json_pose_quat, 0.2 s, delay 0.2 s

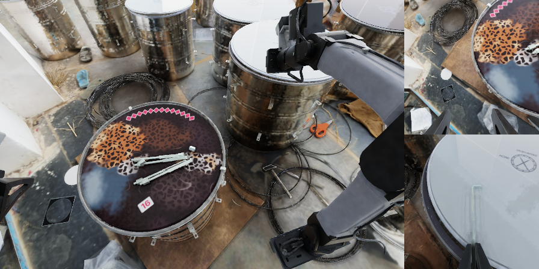R 499 -319 547, 72 -19 -66, -25 -97 1, 6. L 272 368 616, 64 -16 -75, -49 -84 -24, 51. Camera 56 61 922, 54 -14 -83, -30 -95 -3
{"right": {"position": [0.499, -0.319, 0.547], "rotation": [0.057, 0.905, -0.111, 0.407], "gripper": 0.006}, "left": {"position": [0.272, 0.368, 0.616], "rotation": [0.023, -0.892, 0.283, -0.353], "gripper": 0.051}}

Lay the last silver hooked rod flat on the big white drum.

{"right": {"position": [0.542, -0.420, 0.552], "rotation": [0.086, 0.891, -0.185, 0.405], "gripper": 0.000}, "left": {"position": [0.272, 0.368, 0.615], "rotation": [0.022, -0.892, 0.283, -0.352], "gripper": 0.050}}
